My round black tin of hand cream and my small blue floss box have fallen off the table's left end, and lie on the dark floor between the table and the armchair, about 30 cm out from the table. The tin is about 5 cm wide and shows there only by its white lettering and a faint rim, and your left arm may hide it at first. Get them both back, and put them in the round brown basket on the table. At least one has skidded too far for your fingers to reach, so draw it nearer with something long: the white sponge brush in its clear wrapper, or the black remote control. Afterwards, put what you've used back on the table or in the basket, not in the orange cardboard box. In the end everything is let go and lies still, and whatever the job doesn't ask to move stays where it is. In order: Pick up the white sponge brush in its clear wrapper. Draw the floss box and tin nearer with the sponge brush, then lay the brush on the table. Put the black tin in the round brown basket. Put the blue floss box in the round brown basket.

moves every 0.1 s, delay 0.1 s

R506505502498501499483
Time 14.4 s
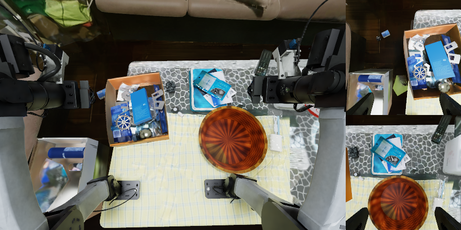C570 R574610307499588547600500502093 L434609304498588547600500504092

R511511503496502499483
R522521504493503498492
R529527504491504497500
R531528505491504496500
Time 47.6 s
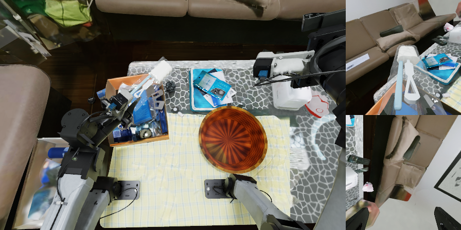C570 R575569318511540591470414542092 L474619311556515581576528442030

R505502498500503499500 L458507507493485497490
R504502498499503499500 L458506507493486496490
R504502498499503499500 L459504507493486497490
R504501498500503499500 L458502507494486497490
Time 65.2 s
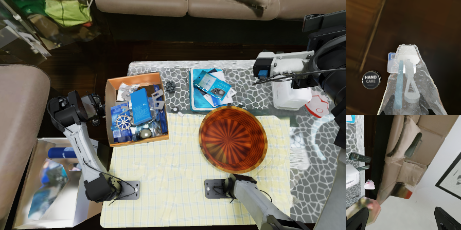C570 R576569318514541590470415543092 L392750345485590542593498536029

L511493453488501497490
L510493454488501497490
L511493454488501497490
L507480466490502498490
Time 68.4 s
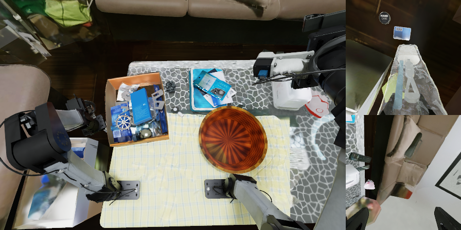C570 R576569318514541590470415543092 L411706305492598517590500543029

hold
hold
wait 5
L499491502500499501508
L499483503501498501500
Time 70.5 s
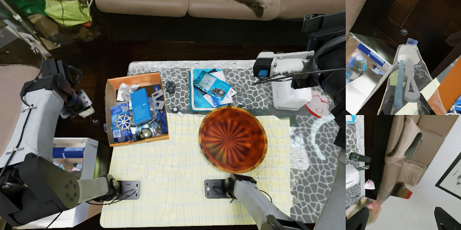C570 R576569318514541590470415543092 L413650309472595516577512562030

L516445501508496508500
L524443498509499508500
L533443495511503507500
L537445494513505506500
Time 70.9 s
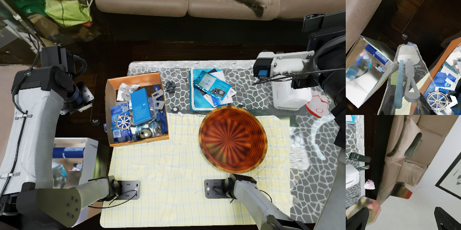C570 R576569318514541590470415543092 L423632307466591523578514561030

L536457493511505504500
L533467493510505503500
L530474493508505503500
L531477491508506502500
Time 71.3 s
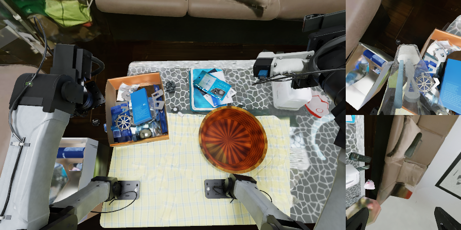C570 R576569318514541590470415543092 L437622303466588535584511553030

L532479491509507502500
L533480490509507501500
L533486488507507501500
L533491488507507501500
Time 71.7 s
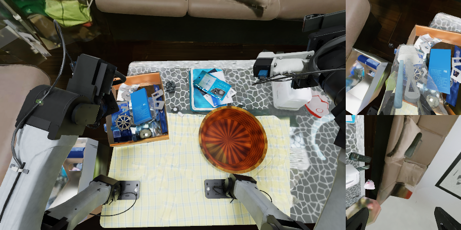C570 R576569318514541590470415543092 L449617299471585544590508543030

L533494488507507501500
L532498486506507502500
L532503485504507503500
L532504486504507503500
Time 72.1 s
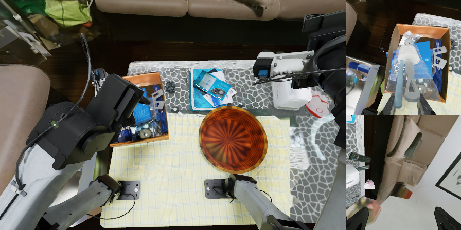C570 R576569318514541590470415543092 L463615294479581554595505529030

L532505486505507503500
L532506487506507502500
L532506488506507503500
L533508489506507502500
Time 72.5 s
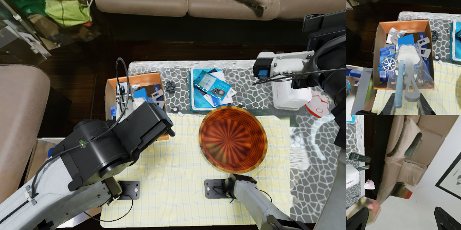C570 R576569318514541590470415543092 L478617287489579561599504513030

L535511490506507502500
L537514491506507503508
L536517491506507503500
L535520491506507502500
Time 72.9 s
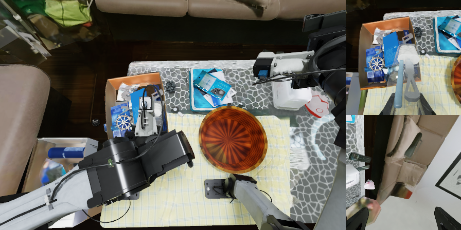C570 R576569318514541590470415543092 L489619282497576565600503502031

L533521490506507502500
L531525490505507502500
L529529491505506502500
L527531491505506503500
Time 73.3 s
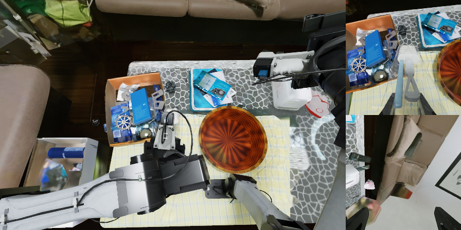C570 R576569318514541590470415543092 L501626277507573568600500491031

L523535493505505503500
L520538494504505503500
L517540495504504504500
L512543497504503505500
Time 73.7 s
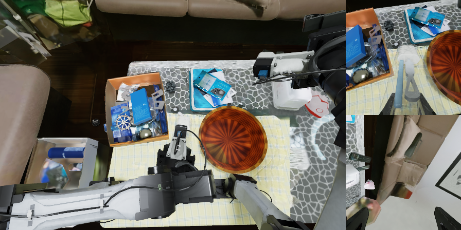C570 R576569318514541590470415543092 L511639273515570570598497482031

L508545499503502505500
L503543501503501505500
L500543501503501505500
L498545500504501506500
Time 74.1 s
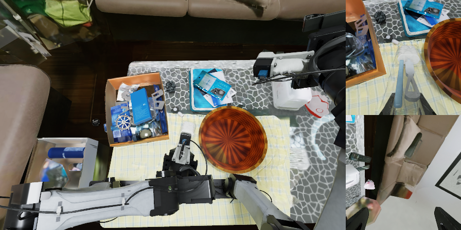C570 R576569318514541590470415543092 L514652272518569570598495480031

L496536500503500506500
L494535495505500506500
L495535491508499503500
L494532491508498503500
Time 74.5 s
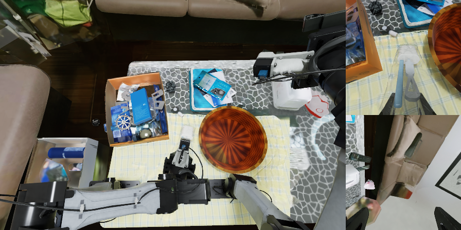C570 R576569318514541590470415543092 L514662270518567572598497478031

L491536491505498504500
L490539491503498504500
L489542490501499506500
L489540491499499507500
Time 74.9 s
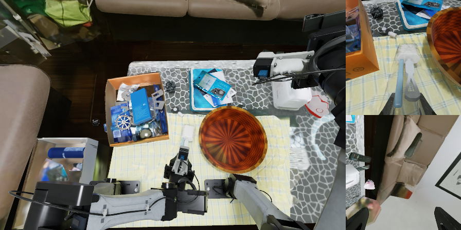C570 R576569318514541590470415543092 L514667268519557580598496479031

L489538492497499507500
L489535493496500506500
L490533493496500506500
L490530494496500507500
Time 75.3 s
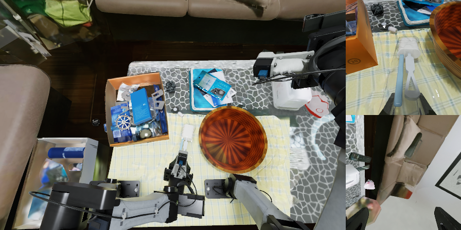C570 R576569318514541590470415543092 L513673267519554582598497480031

L491528495496500506500
L492527495496500506500
L492526495497500506500
L492524495497500506500
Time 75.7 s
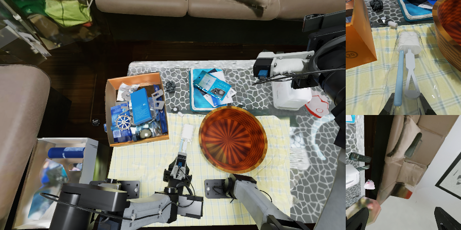C570 R576569318514541590470415543092 L513677266519554582598497480031

L492521496496500506500
L493518497496500505500
L493517497496500505500
L493516497496500506500
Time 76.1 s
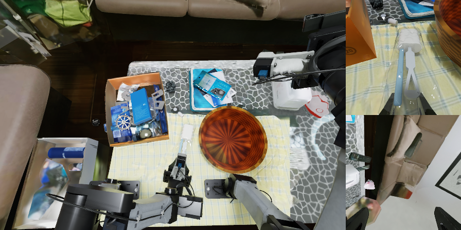C570 R576569318514541590470415543092 L513678265518554582598497480031

L493516497496500506500
L493516497496500506500
L493516497496500506500
L493516497496500506500
L493516497496500506500
L493516497496500506500
L495513498497500504500
L496510498497500503500
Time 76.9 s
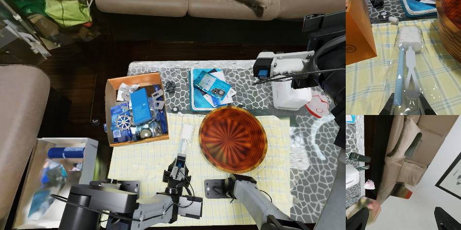C570 R576569318514541590470415543092 L512680265517554582598499480031

L497507498497501503500
L498505499498501502500
L498504499
L498503500
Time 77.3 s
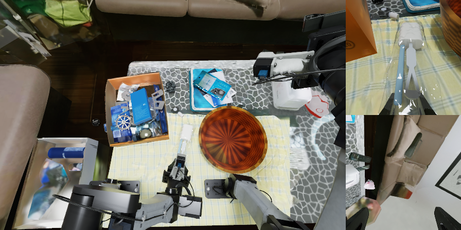C570 R576569318514541590470415543092 L511681265517556581598500480031

L498503500
L498502500
L498502500
L499502500
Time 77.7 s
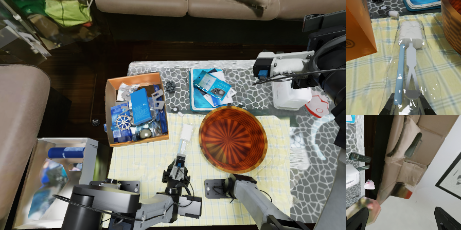C570 R576569318514541590470415543092 L511682265516557581598500480031

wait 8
L500500501500500501524
L500500501500500501524
L501498501501500500512
L501499500
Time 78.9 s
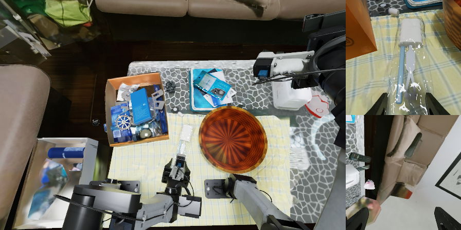C570 R576569318514541590470415543092 L511683264516558580598501480054

hold
hold
L500491500499500500500
L500483498497500501500
L501466495493500501500
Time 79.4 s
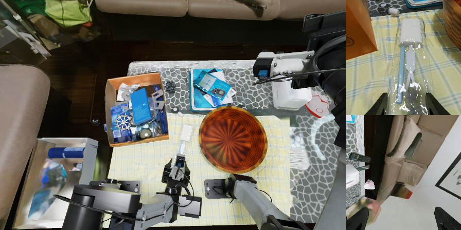C570 R576569318514541590470415543092 L509682264514559579598505479054

L508451492491499497500
L515437493490498492500
L513432496491496490500
L496437508493489491500
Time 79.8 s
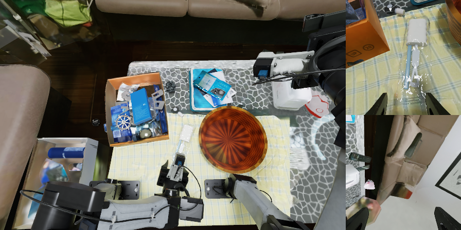C570 R576569318514541590470415543092 L506671261509569572597511478054

L483442519495483491500
L476455525497480491500
L477463526499481489500
L477469526500482490500
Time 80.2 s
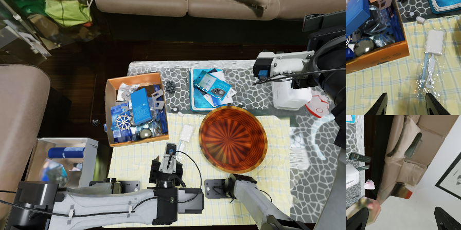C570 R576569318514541590470415543092 L495658266495575566599511495054

L474472527501482491500
L472474527502483491500
L471476527502483492500
L468479527502484494500
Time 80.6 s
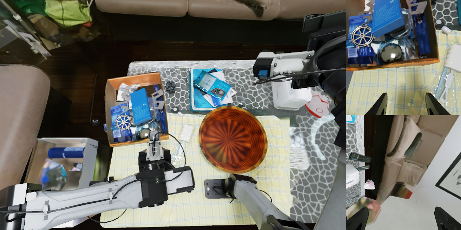C570 R576569318514541590470415543092 L486655272486578561599508512054

L465483526502485497500
L463485526502486498500
L461487525501487499500
L459490525501487500500
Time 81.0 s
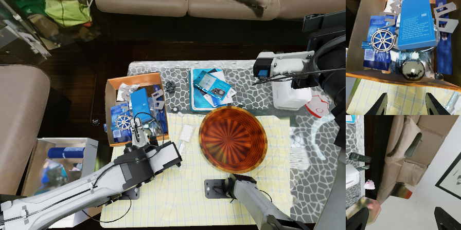C570 R576569318514541590470415543092 L472652280477581554594504534054

L460491524501488500500
L461491524501488500500
L460491524500488501500
L460491524500488501500
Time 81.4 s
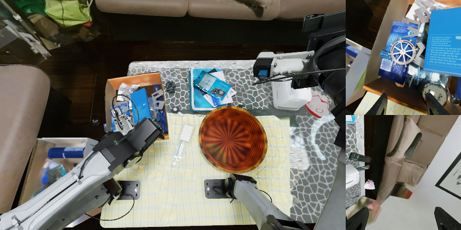C570 R576569318514541590470415543092 L459652287469584545586505550054

L461490525500488501500
L462489527500488501500
L463486529501488501500
L463483531503488501500
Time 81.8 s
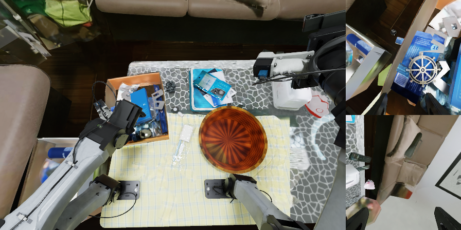C570 R576569318514541590470415543092 L447654292463586535578508562054

L462482531503488501500
L461482531503487502500
L461484532503487502500
L460486532504487502500
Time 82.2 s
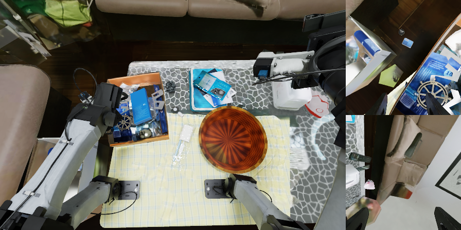C570 R576569318514541590470415543092 L436655298460588524567510573054

L459487531504487502500
L459490530503487503500
L459493531503488503500
L458496530503489503500
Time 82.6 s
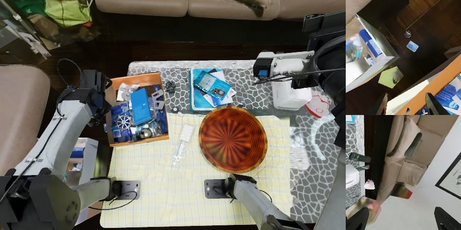C570 R576569318514541590470415543092 L424657306459590515556512582054

L459500528503490503500
L461503527504491503500
L462506526503492503500
L464510524503494503500
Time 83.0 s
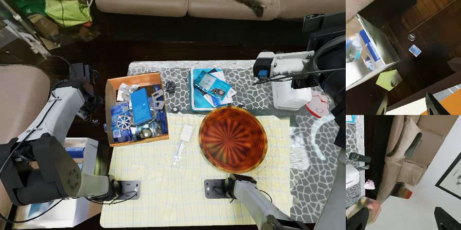C570 R576569318514541590470415543092 L414664312459591509548513587054

L465513523504496503500
L466515521503497503500
L468518519503498503500
L470520518503499503500
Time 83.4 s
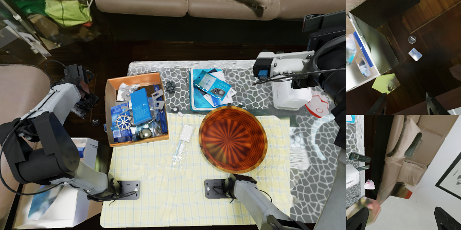C570 R576569318514541590470415543092 L405675317461592507544512589054

L472521517503500502500
L475524513502501502538
L476527512501502502538
L478529510501503502517
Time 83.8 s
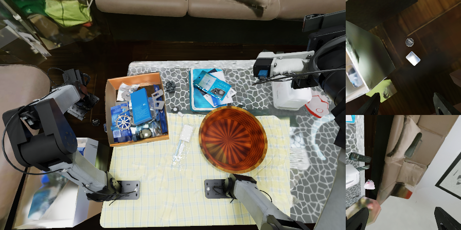C570 R576569318514541590470415543092 L399686321463592509545509589083

L479532507500503501500
L479533505500503501500
L480534504499503501500
L479534504499503501500
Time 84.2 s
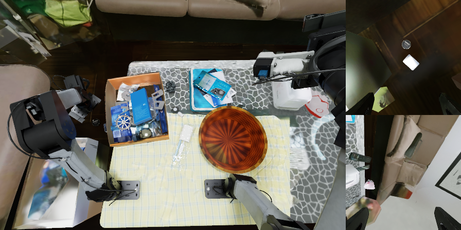C570 R576569318514541590470415543092 L395699324465593512549507587091

L479534506499503501500
L477532510501503502500
L475529515502503503500
L473526518503503503500
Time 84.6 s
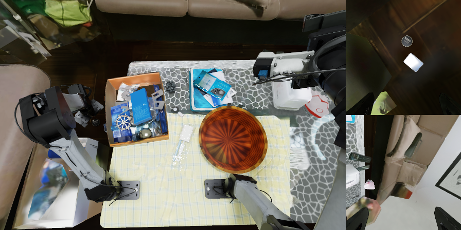C570 R576569318514541590470415543092 L392717323470595511554507584091

L472526518503503503500
L472527518503503503500
L472529517503503502500
L473529517503503502500
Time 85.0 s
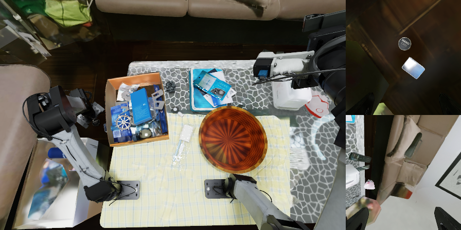C570 R576569318514541590470415543092 L387731326473595513557505582091

L472529517503503502500
L472529518503503503500
L472529518503503503500
L472530517503503503500
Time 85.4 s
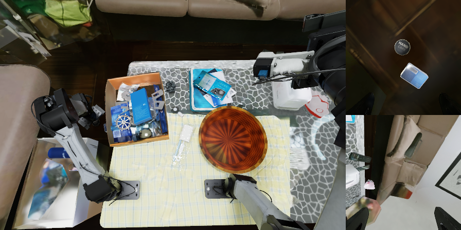C570 R576569318514541590470415543092 L383744328477596514561503579091

L472530517503502503500
L472527517503502503500
L476516515503501503500
L477511513503501504500
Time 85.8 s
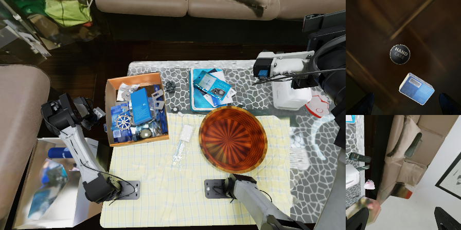C570 R576569318514541590470415543092 L380756330479596516564501577091

L478508513502501504500
L478509511502500504500
L480508509501500503500
L481504507501499503500
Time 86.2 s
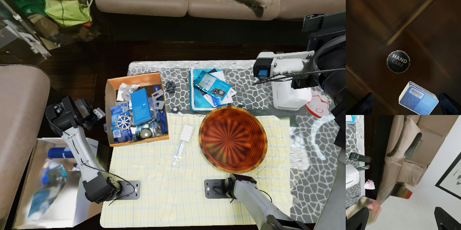C570 R576569318514541590470415543092 L378763332480596517566500575091

L481501508501499504500
L481500509502499504500
L481500509502499504500
L481501507501499503500
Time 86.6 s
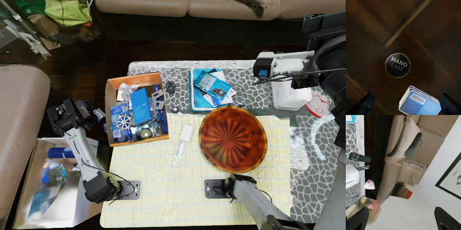C570 R576569318514541590470415543092 L377765333481596518567499575091

L481502506501499503500
L482498507501498504500
L484495506501498504500
L484493507501498504500
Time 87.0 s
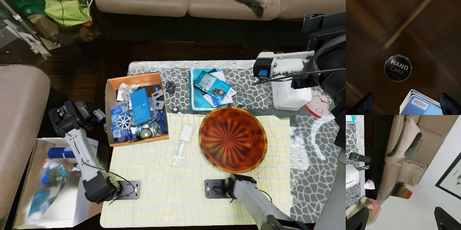C570 R576569318514541590470415543092 L376768333482597518567499574091

L484492507501498505500
L484493507501498505500
L484493506501498505500
L484493506501498504500
L484493506501498504500
L484493507501498505500
L484493506501498505500
L484493506501498505500
L484493506501497504500
L484493506501497504500
L484493506501497505500
L484493506501497505500
L484493506501498504500
L485493506501498504500
L484493506501497504500
L484493506501497505500
L484493506501497505500
L484493506501497505500
L484493506501498504500
L485493506501498504500
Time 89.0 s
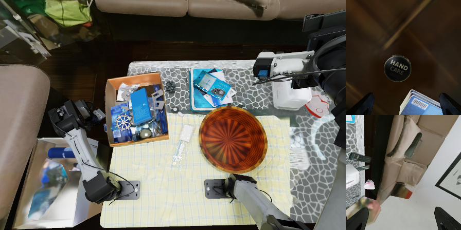C570 R576569318514541590470415543092 L376767333482597518567499574091

L486494505501498504500
L488495503500498503500
L488495503500498503500
L484501502500497503500
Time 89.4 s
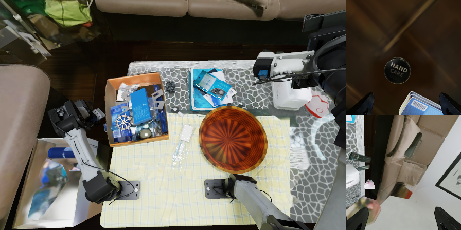C570 R576569318514541590470415543092 L375767334481596519567499574091

L479507500500496503500
L478516499500496503500
L480519499500497503500
L483518501500498503500
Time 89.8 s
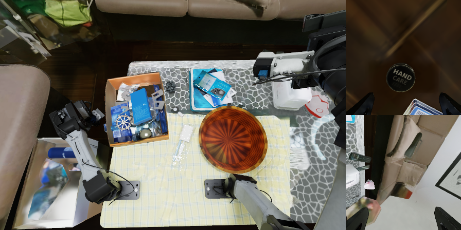C570 R576569318514541590470415543092 L372771334481596519566498575091

L485513503500498503500
L485508505501498503500
L484504505501498504500
L485500504501498504500
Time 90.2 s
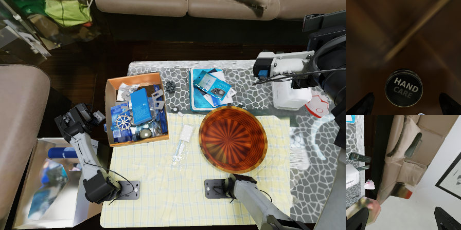C570 R576569318514541590470415543092 L371778334481596518565499576091

L487501503500498503500
L487502503500499503500
L487503503500499503500
L488503502500499503500
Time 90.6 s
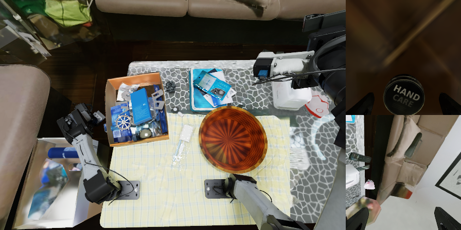C570 R576569318514541590470415543092 L370780334480596519565499576091

L488501502500498503500
L488497503500498503500
L490497501500498503500
L490497500500498503500
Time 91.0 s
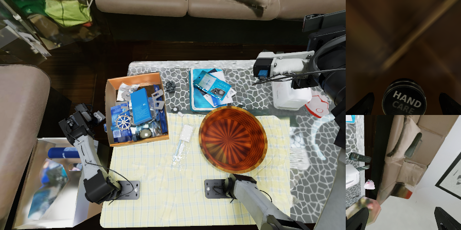C570 R576569318514541590470415543092 L369782335480596519565499576091

L491497500500498503500
L491497500500498503500
L491497500500498503500
L491497500500498503500
L491497500500498503500
L491497500500498503500
L492497500
L493497501
L496498502
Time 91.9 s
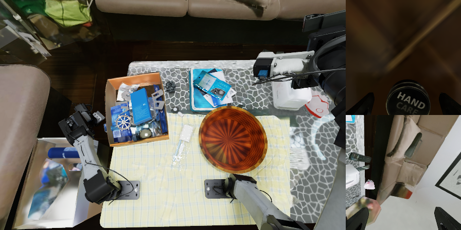C570 R576569318514541590470415543092 L368782334479596518565500576091

L497498503
L497498503
L498498503
L498498503
